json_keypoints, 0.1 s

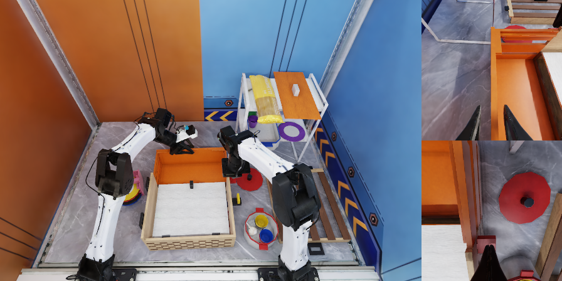R 348 -142 112, 12 -1 -99, 3 -100 1, 0. L 487 37 107, 2 -76 -64, -100 -3 1, 29. Camera -140 -52 891, 65 0 -76, -1 -100 -1
{"right": {"points": [333.0, -141.5, 231.1, 347.2, -132.4, 111.8, 347.8, -152.4, 112.1]}, "left": {"points": [485.4, 128.4, 184.6, 463.1, 35.9, 107.5, 511.9, 37.2, 107.2]}}

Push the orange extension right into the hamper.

{"right": {"points": [331.1, -137.6, 215.9, 345.3, -127.6, 96.7, 346.0, -147.5, 96.8]}, "left": {"points": [483.9, 127.1, 181.9, 461.6, 35.1, 104.4, 509.2, 36.4, 103.8]}}
